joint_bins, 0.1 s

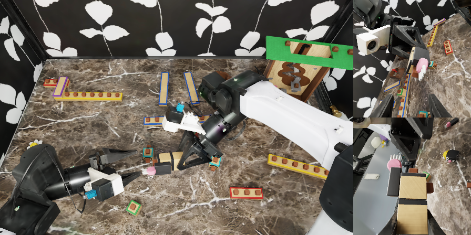R joints 33 106 87 -74 -59 -55, 202 -1 194, -50 70 -51, 82 18 -55, 31. L joints -17 39 17 5 51 55, 190 110 206, 36 -92 -19, -75 -16 -65, 48. Camera 1 5 712, 53 1 -85, 0 -100 -1

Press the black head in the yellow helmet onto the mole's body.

128 128 128 128 128 128 0 127 122 130 114 117 122 137
